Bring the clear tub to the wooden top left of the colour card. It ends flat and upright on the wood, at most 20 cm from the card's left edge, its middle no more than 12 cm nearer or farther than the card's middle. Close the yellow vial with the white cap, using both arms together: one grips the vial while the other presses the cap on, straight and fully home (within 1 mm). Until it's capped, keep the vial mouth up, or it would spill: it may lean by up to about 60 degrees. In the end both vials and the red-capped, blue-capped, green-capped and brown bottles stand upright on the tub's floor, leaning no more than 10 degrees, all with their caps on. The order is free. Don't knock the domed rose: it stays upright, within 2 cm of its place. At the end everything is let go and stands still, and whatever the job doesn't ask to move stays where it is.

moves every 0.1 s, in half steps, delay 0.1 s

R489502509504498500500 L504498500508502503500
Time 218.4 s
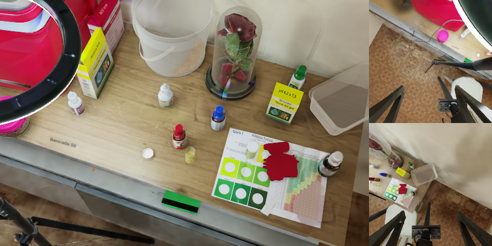C562 R604620328491587548599502515093 L398621291492590543598500519093

R480504516510496503500 L508498503515506506500
R449514524515490506495 L531500490529510511495
R426520528523486509495 L553492480542512517495
R392526526531480514492 L581502475552516522492
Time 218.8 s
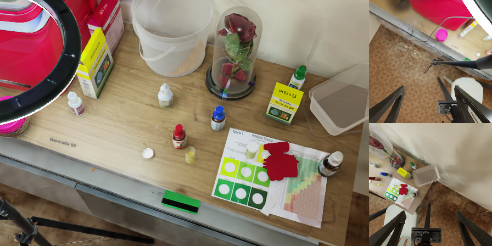C562 R600624330487587548598503520090 L401626289493588547598499518090

R376532528534476516495 L599510483557518527495
R364536531538474520492 L604534506555520526492
R361536536538474522494 L602544528554520524494
R359532536539474525491 L596548559552522518492
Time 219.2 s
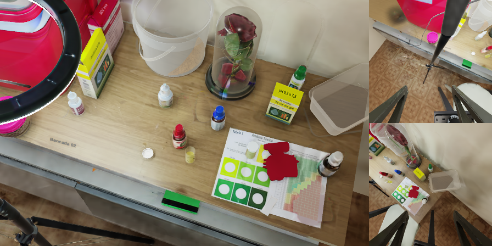C562 R579635330473581552592506538080 L419634283488576565599505512080

R355526538541476525494 L592546577551520510494
R353522532545476527492 L588534595550520504492
R352520529547476530495 L582524606550516500494
R350522527545476529492 L581514616549512498492
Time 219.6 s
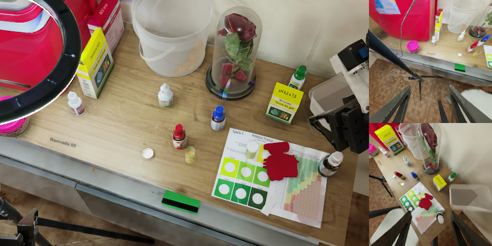C562 R556648330457572555583507555070 L439649291501562578600507493070

R348524525545476531494 L581506622551508494494
R347522519545476533491 L580504628547506491491
R350520513544476535494 L580504630546504487494
R358520510540478535492 L582504626544502487492
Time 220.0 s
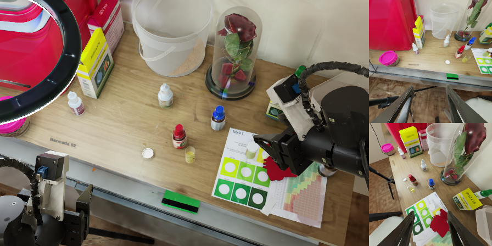C562 R534661329442561555571505570059 L457662306515554583598504480059

R366518509538480535495 L583498620544502487495
R386518507535482530494 L577494603542500487493
R401518503531484528500 L570490591540500486500
R423514501526488521500 L558488571534500488500
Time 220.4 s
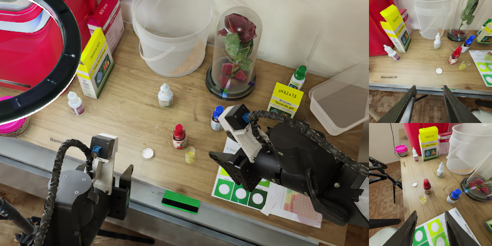C562 R515674327431550552562504579050 L472676320522552583596501473050

R438512499522490519500 L549486560529500489500
R458504501517492514500 L535478548525500491500
R470498503511496509500 L525476541519500492500
R479488504509498507500 L514468532517498494500
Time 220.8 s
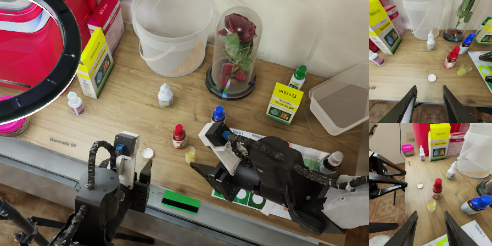C562 R507681326426544551557502582050 L479683325525548584596500471049

R483482504509498507500 L511466525515498496500
R485482506507498507500 L508468519515498496500
R487484507507500505500 L506472517512498497500
R489486505506500505500 L506474517510498497500
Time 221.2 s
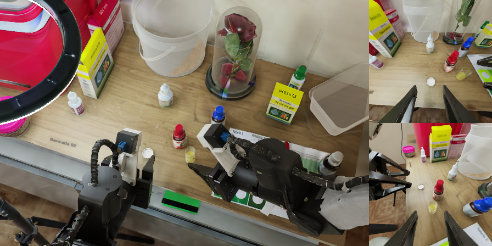C562 R506681326425543551557501582050 L480682326525545585596500472049

R489486505506500505500 L506478515508498497500
R489488505506498505500 L504480515508500497500
R491490505 L503486510506500499500
R494494503 L502494504
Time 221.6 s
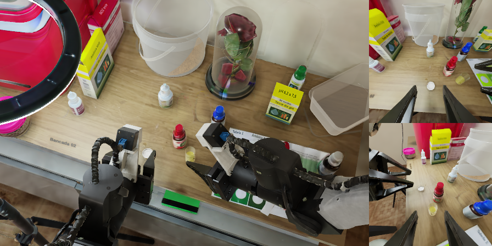C562 R505680326424541551557501582050 L480679328525542587596500472049

R498496500
hold
hold
hold
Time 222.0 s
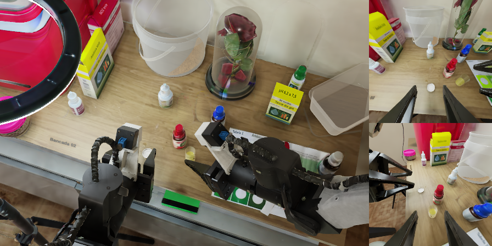C562 R505679327424539552556500583050 L480679328525541588596500472049

R498506502500500502500 L501504506504500498500
R495510506502500504500 L505506511506500499500
R495528511 L506522515506500499500
R494544513 L508530517506500497500
R494548513500502502500 L508540517504500498500
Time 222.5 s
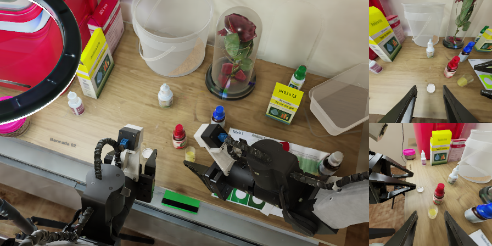C562 R504683327424539552556500583050 L481683330525541588596500472049

R495546511 L507544513
R497532510502500502500 L507532509502500498500
R499522510500502500500 L504522504502500500500
R501508508 L504504502
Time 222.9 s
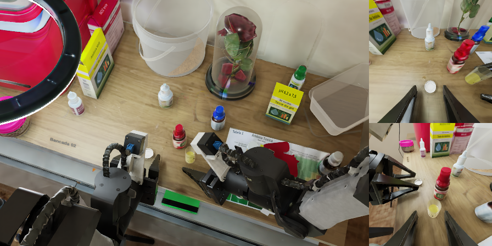C562 R503692328424541551556500583050 L482692331525543587596500472049

R501500508
R503500506
R504502504
R504504504
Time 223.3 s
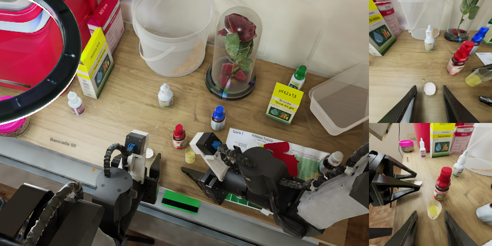C562 R503692328424540551556500583050 L482692332525541587596500472049

R504504504 L500504498
R504502504 L498504496
R504504504 L498504498
R504502502 L498502498
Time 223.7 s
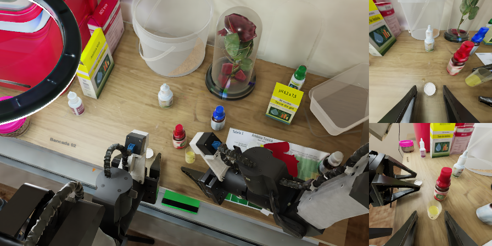C562 R503692328424540552556500583050 L482692332525541588596500472049

R504504502 L498502498
L498502498
L498502498
L498502498
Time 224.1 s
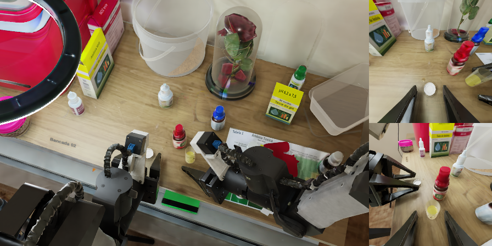C562 R503692329425540552557500582050 L482692332525541588596500472049

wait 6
R502502500 L500506498
R500506502 L500508500
R502506502500500500495 L500510502498500500495
R500506504500500500495 L500510502498500500495
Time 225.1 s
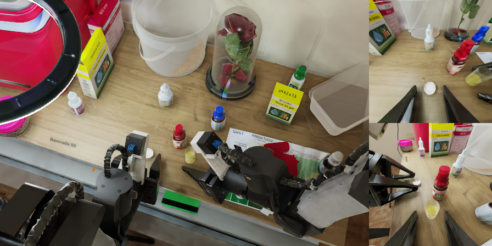C562 R503692329425540552557500582048 L482692331525542587596500472048

R500502504502500502493 L502506504500500498493
R498500502502498502493 L502504504502500498493
R498498500500498502493 L502500504502500498493
R498498500500498500493 L502500504500500498493
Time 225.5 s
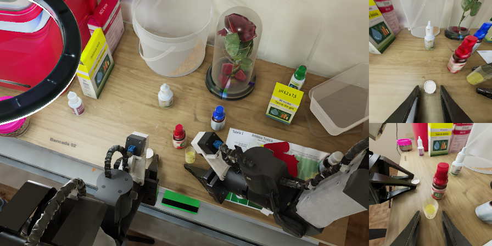C562 R504693329425540552557500582039 L482693331525542587596501472038

R498498498500498500495 L504502502500500500495
L504502502
hold
hold
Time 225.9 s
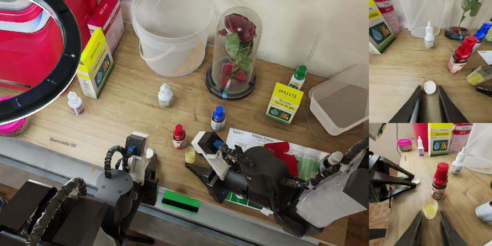C562 R503693329425540552557500582033 L482693331525542587596501472033

hold
hold
hold
R500498500500500500495 L500500500500500500495
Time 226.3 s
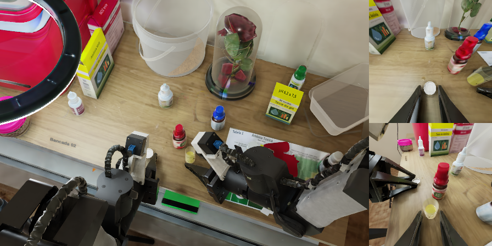C562 R503693329424540552557500582033 L482693332525542587596500473033

R500498500500500500495 L500500500500500500495
R500498500500500500493 L500500500500500500493
R500498500500500500493 L500502500500500500493
R500498502500500500493 L500500500500500500493
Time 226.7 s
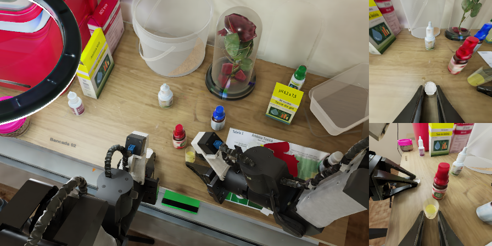C562 R503693329424540552556501583025 L482693332524542588596500473024

R500498502500500500493 L500500500500502500493
R500498502500500500493 L500500498500502500495
R500498500500500500493 L500500498500502500495
R500498502500500500495 L502500498500502500506
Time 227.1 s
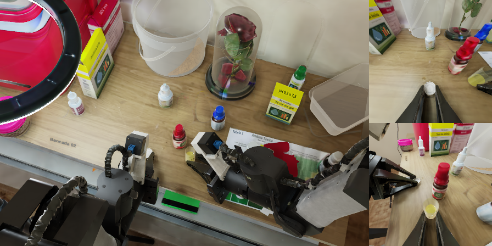C562 R503693329424540551556501583019 L482693332524542588596500473022

R500498500500500500495
R500498500500500500506
hold
hold
